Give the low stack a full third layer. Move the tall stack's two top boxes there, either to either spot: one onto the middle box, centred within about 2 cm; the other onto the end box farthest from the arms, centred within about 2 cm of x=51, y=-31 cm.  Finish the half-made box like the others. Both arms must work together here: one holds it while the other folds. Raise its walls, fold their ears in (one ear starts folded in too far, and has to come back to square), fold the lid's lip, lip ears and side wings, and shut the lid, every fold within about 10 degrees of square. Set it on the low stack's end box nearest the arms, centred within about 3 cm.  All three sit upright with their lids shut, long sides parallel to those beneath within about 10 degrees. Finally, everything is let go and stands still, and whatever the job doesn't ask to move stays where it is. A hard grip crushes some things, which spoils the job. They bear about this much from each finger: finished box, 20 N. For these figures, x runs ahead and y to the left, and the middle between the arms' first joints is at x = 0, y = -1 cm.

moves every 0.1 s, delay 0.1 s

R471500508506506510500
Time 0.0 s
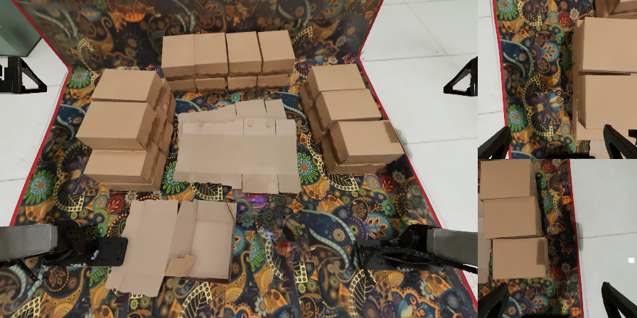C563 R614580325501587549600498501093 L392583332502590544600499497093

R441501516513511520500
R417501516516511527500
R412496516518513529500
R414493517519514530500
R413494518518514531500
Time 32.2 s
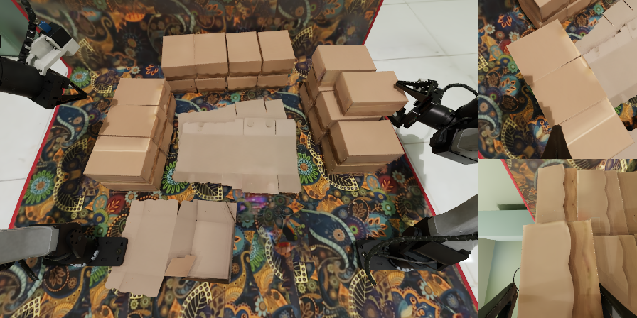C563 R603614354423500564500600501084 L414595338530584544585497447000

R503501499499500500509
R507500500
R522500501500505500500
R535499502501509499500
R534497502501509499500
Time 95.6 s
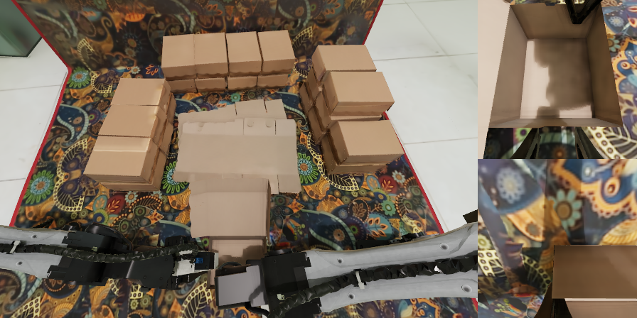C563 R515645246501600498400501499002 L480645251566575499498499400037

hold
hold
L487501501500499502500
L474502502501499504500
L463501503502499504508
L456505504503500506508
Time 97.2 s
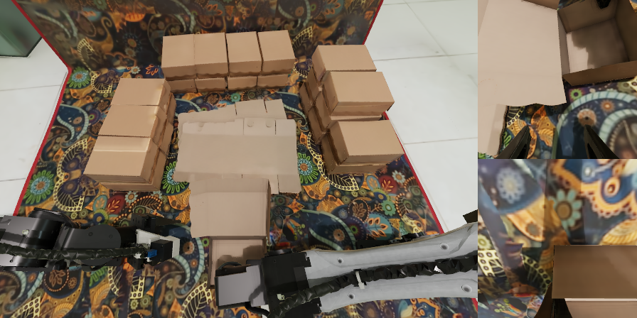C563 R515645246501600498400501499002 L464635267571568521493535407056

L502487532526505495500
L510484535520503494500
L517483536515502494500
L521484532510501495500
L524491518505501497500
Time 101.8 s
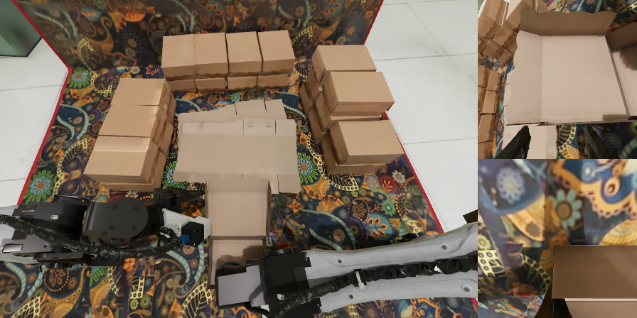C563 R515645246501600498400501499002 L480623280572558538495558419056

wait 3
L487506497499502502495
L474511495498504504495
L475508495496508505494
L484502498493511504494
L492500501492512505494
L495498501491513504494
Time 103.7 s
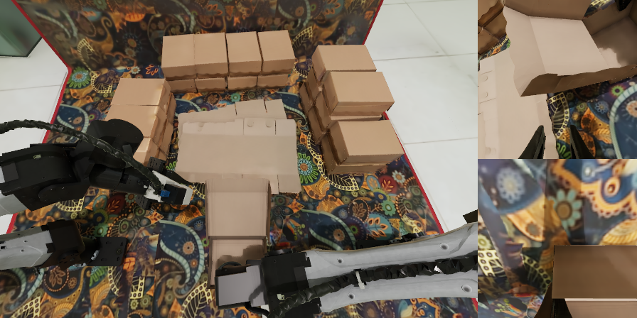C563 R515645246501600498400501499002 L471621288569573502468533411026

L502489500490513502494
L500490501490513502494
L500489500489513502494
L500489500489512502494
L498489497488513502494
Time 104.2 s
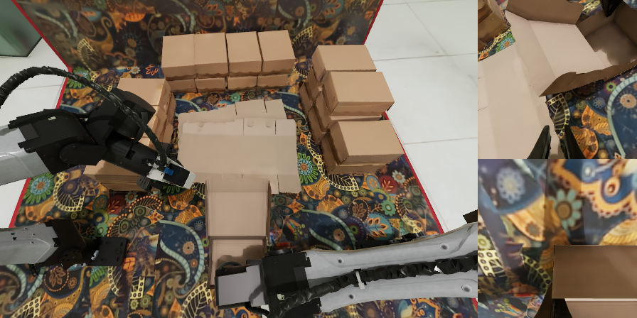C563 R515645246501600498400501499002 L472619292565575487457521412015

L496490495487514503495
L498487498483516504495
L500485501480517505500
L511486507481515505495
L518490507483513504495
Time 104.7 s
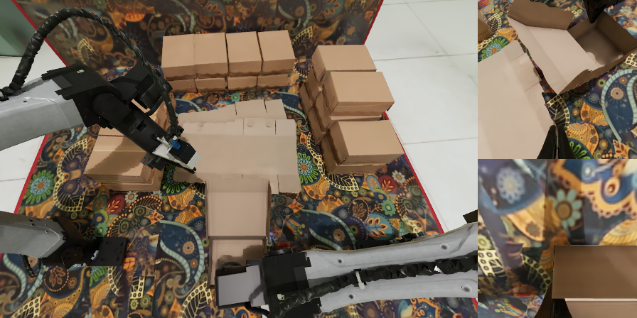C563 R515645246501600498400501499002 L475615300556575465442506419000

L520492504485510503500
L525496502490505501500
L530499499494501499500
L536500497496500498507
L541501501497498497500
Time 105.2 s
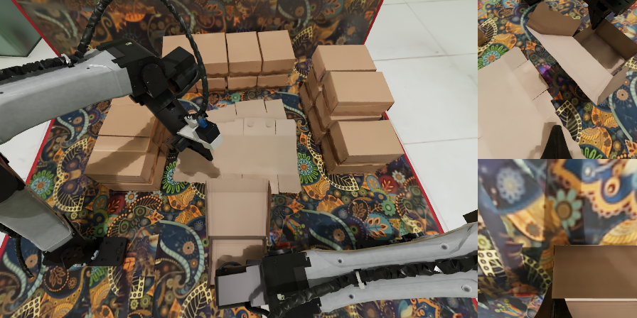C563 R515645246501600498400501499002 L484615304551574457437499423000

L539508494497497497500
L534514483496497498500
L530519473495498499500
L517509471495499501500
L506495474496500501500
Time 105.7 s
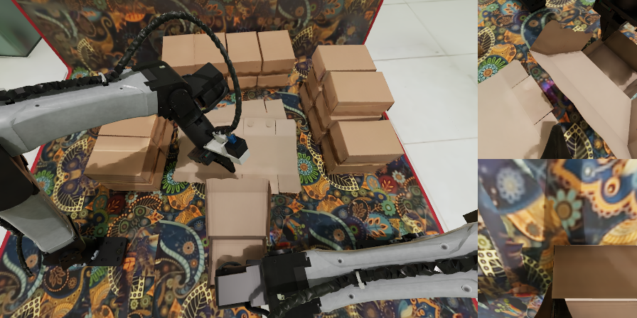C563 R515645246501600498400501499002 L497622296551573455436497423000

L500487485497499501500
L498483486
L498484484499499499500
L499487480
L499490479
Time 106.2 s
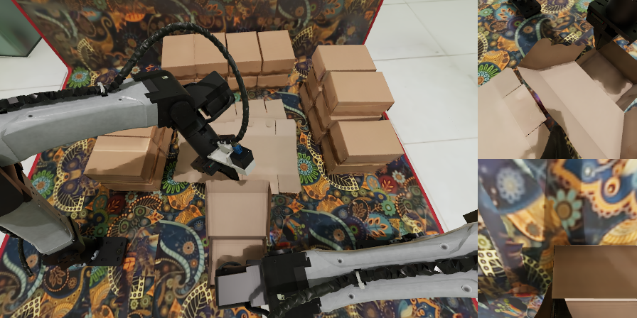C563 R515645246501600498400501499002 L497619290551573454436497423000

L500493485
L499495490
L498497491
L498497490
L498496491
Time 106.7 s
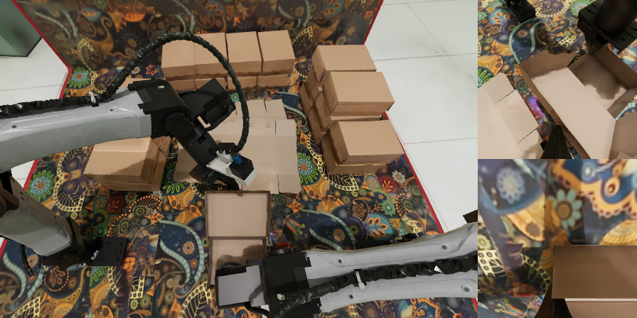C563 R515645246501600498400501499002 L497619286551573454436496423000

L499496491
L498497491500501500500
L498497492
L498496494
L498495496
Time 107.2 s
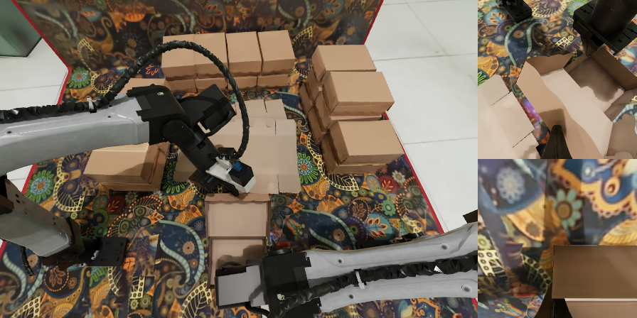C563 R515645246501600498400501499002 L497620284551573454436496423000

L498495496
L498495496
L498495497
L498497498
L498500498
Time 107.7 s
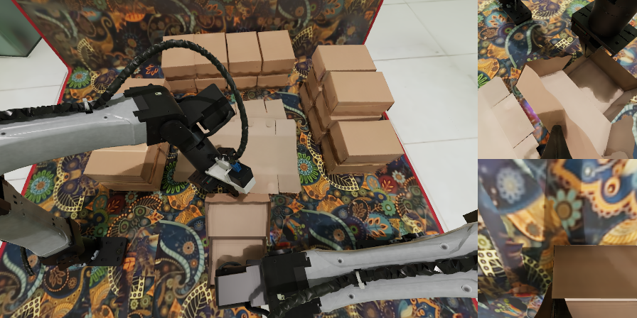C563 R515645246501600498400501499002 L497618284551572454435497424000

L498501499
hold
hold
hold
hold
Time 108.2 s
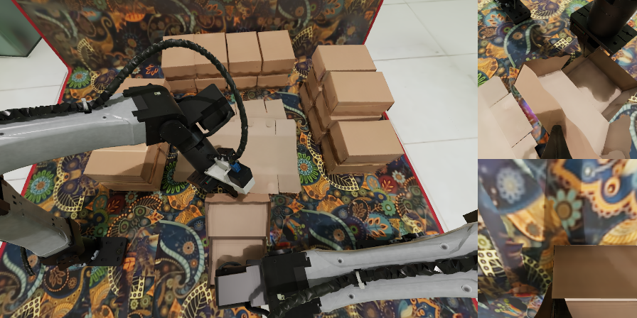C563 R515645246501600498400501499002 L497618283551573454435496424000

hold
L499499509
L498499519500502499500
L502509526501501497500
L507520532502500496500
L507531514500499498500
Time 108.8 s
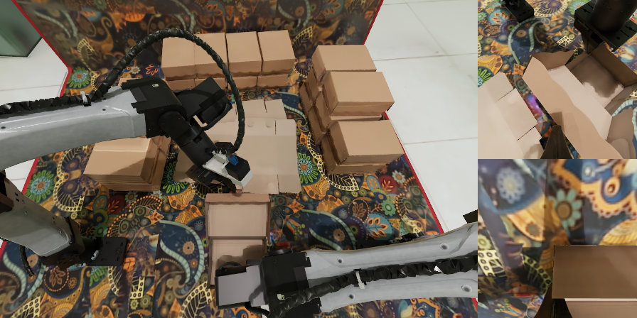C563 R515645246501600498400501499002 L496618288551573455436497423000

L506533497498500499500
L503518482497499501500
L504499476497499501500
L507479471
L507467469501498498500
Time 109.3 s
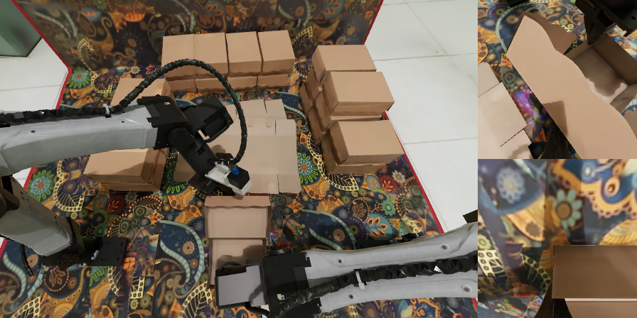C563 R515645246501600498400501499002 L495626284549574453437492423000

L505471469501498497500
L504481472
L503491479500498500500
L505496487501498500500
L505497490
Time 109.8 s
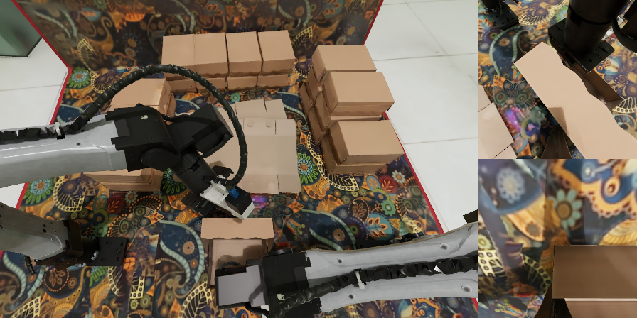C563 R515645246501600498400501499002 L495617271550573453436494423000

L505497492502499498500
L505497492502500497500
L505497494502500497500
L505497494501500497500
L505497494
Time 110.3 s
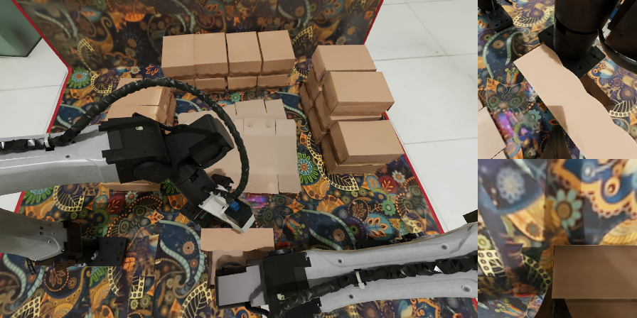C563 R515645246501600498400501499002 L495616266549573453436494423000

L505497494501500497500
L506497496502500497500
L506497499502500497500
L506498501502500497500
L506498502502500497500
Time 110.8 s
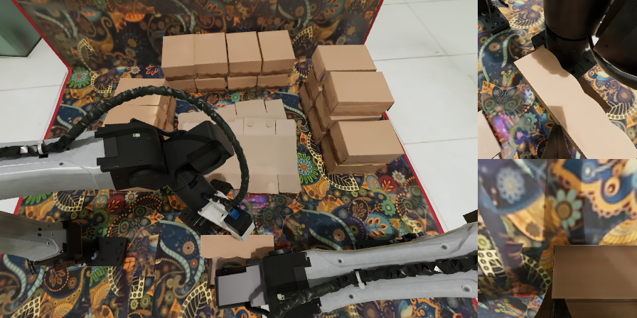C563 R515645246501600498400501499002 L495616263549573453436494424000

L506498502502500497500
L506498502502500497500
L505498502
L503499502
L502499501
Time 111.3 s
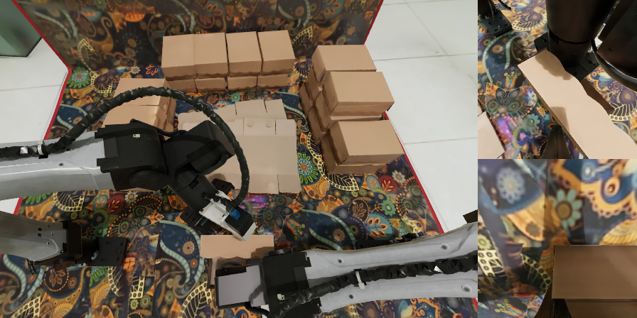C563 R515645246501600498400501499002 L496616264551573454436496424000

hold
hold
hold
R505500500500501498500 L479496514499501502500
R509500501500502496500 L459492527498503503500
R515477504501508495500 L446486542497493503500
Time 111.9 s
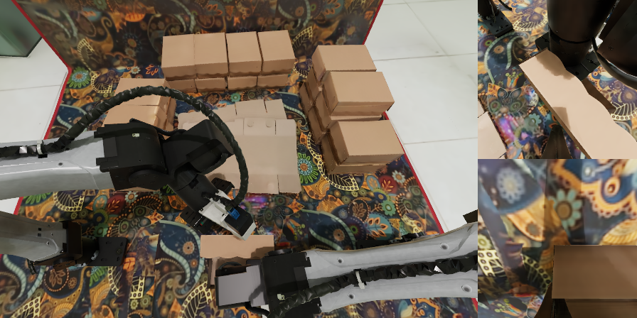C563 R515645246501600498400501499002 L494615266550573455436497423000

R521454508501515494500 L442481546497483502500
R520443517501528496500 L442480537497474501500
R514441524501538501500 L442482532496468502500
R516455529501543501500 L443486530495464503500
R518468530500545499500 L444489533494461504500
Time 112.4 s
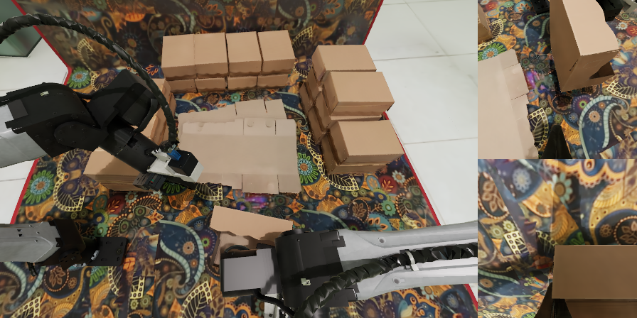C563 R520628253501600498405501531002 L472606287565572477467500405000

R518475530500545498500 L444492533494460504500
R516476530500545499500 L444493533494460504500
R515475529500545500500 L446491533495462503500
R515474529500545501500 L447489533497464502500
R515475529500545501500 L465495521496476502500
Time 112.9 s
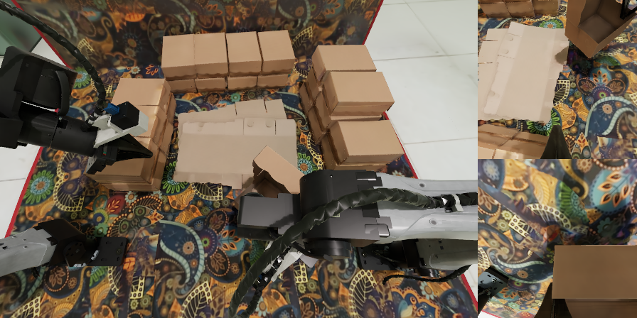C563 R527620265502600498432503573002 L453599301569572510515500401000

R515476529500545501500 L482498510496487501500
R515478529500544501500 L495500502497495501500
R516479529500544501500 L498500501497498501500
R517482529501544501500
R517483530501544502500 L498500501
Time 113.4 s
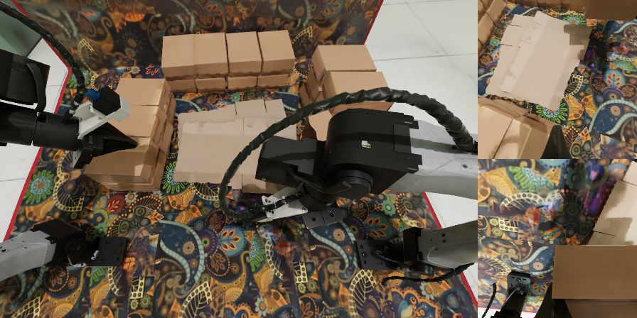C563 R535613279501600499487502599002 L447599305566573519530498405000

R518486531501544502500
R519488532501544502500
R520490532501544502500
R521492532501544502500
R521493533501543502500
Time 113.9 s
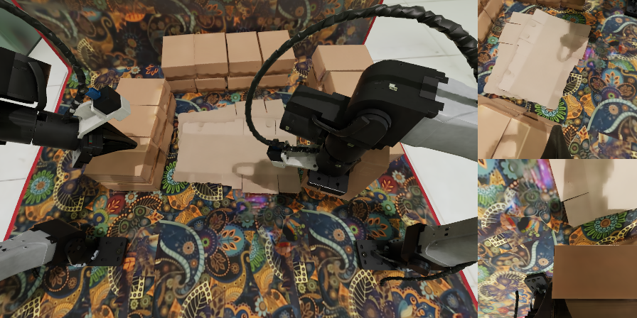C563 R544610291501600499538501593002 L447598305565574518530497405000

R522494533501543502500
R522494533502543502500
R521494533502543502500
R523494534502543502500
R525494537502543502500
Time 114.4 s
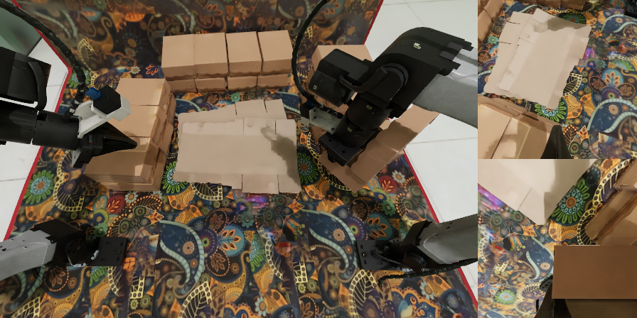C563 R555609304501600500581500558002 L447598305565574518530497405000

R530497540501541501500
R534499543500539501500
R530504552500531500500
R525507559500523500500
R511506543500512500500
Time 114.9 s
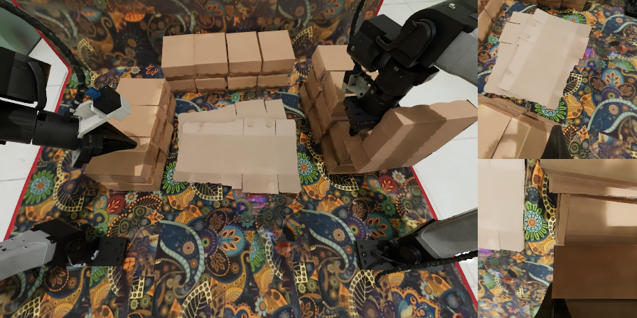C563 R569608321500600501599500511002 L447598305565574518530497405000

R503505523500505500500
R498501508
R496499505
R496499505
R496499504
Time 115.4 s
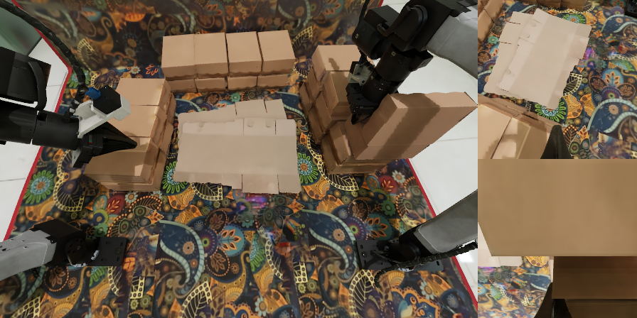C563 R572610329501600500600499502002 L447598305565574518530497405000

R496500504
R497501503
R498502502
R499502501
hold
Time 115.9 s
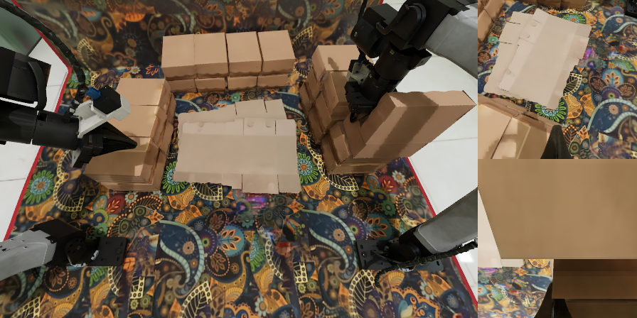C563 R571610329501600501600499502002 L447598305565574518530497405000

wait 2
R498502502
R497504502
R497505502
R498506502
R499507501
R500508500
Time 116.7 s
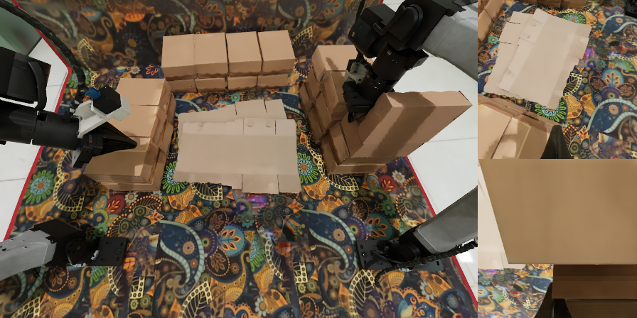C563 R570610330500600502600500502002 L447598305565574518530497405000

R501509499
R501509498
R501508498
R501508498
R501508498
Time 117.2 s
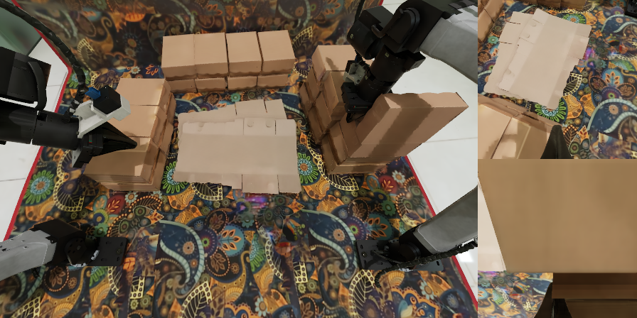C563 R570612331500600502600500502002 L447598305565574518530497405000

R501509497
R501508497
R501508497
R501506497
R501506497
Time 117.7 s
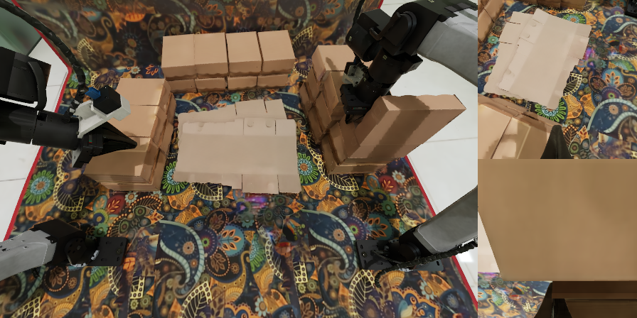C563 R570613331500600502600500502002 L447598305565574518530497405000

R500500500500500500500
hold
hold
hold
R500500500500500500514
R500500500500500500514
R500500500500500500510
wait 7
R502490498498500499500
R504480497496500498500
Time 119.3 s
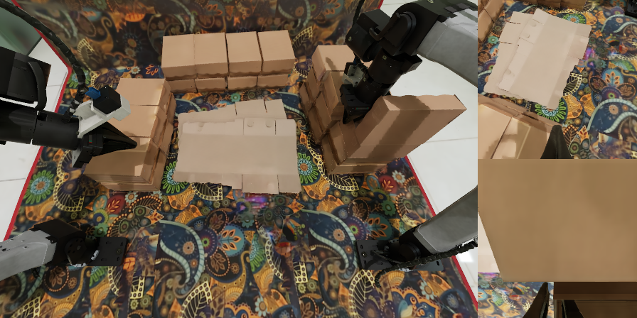C563 R570613331500600502600500502015 L447598305565574518530497405000

R502473502497500499500
R502473504498501499500
R495484503498503499500
R489494501498505499500
R464500499501503499500
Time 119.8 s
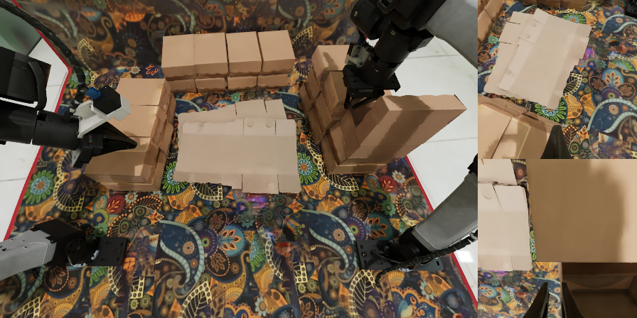C563 R567604336498600506600501501015 L447598305565574518530497405000

R440501499505501499500
R434489488514488502500
R443479477521477504500
R475466460524468506495
R497451450528462508495
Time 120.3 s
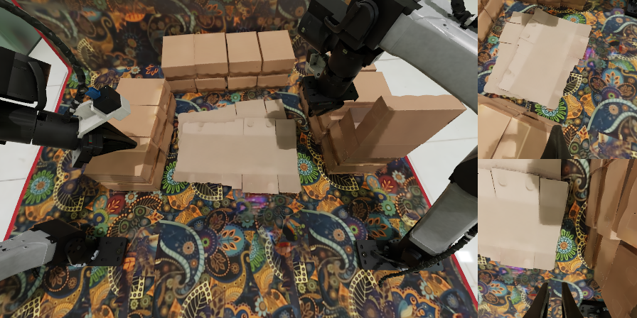C563 R544604328495599513598502518014 L447598305565574518530497405000

R515444445529462510495
R521447443529463509495
R538462452525478507495
R553476460520493506495
R568487481515512504500
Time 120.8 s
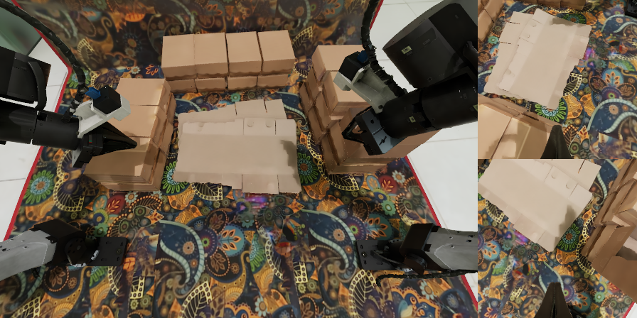C563 R553586302472589537582502557001 L447598305565574518530497405000

R574491497512524503500
R578495514509535501500
R578498522506541499500
R552500517503529499500
R526501510502514499500
